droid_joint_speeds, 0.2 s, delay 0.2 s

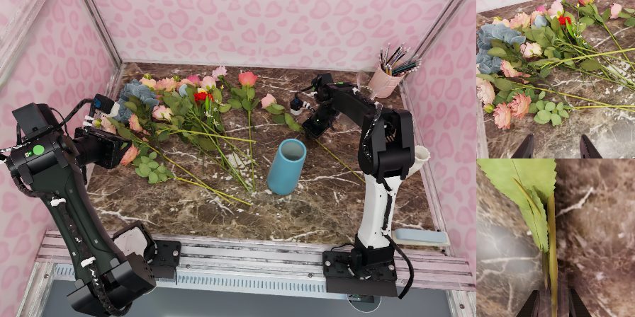R joints 13 127 97 -54 -3 -34, 425 -192 19, 7 8 -99, 73 -68 -1, 26. L joints 36 55 71 -78 36 47, 210 333 279, 65 -25 -72, -34 -94 1, 41. Camera -122 28 871, 46 3 -89, 6 -100 0

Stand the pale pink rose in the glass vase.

[0.00, 0.00, 0.00, 0.00, 0.00, 0.00, 0.73, 0.00, 0.00, 0.00, 0.00, 0.00, 0.00, 0.56]
